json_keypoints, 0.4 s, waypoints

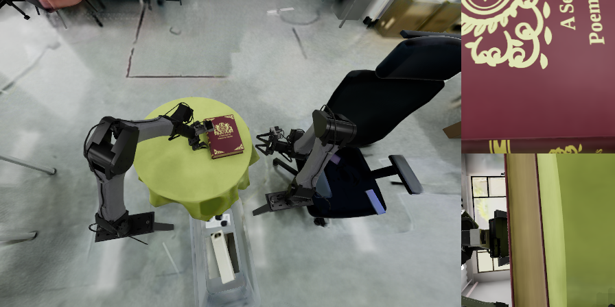R 308 -272 741, 45 88 -17, -6 -15 -99, 92. L 363 3 731, 5 -63 -77, -100 -8 0, 92. Camera -66 -1 1473, 40 -14 -90, -16 -98 8
{"right": {"points": [253.9, -377.2, 761.0, 311.7, -263.4, 796.3, 304.6, -280.7, 685.9]}, "left": {"points": [357.0, 78.7, 823.5, 307.1, -1.6, 730.7, 418.7, 7.3, 730.6]}}

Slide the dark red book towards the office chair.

{"right": {"points": [249.5, -373.1, 757.2, 302.6, -258.6, 797.1, 295.0, -271.1, 686.1]}, "left": {"points": [363.8, -7.2, 832.1, 298.8, -79.7, 742.4, 410.2, -91.0, 740.6]}}
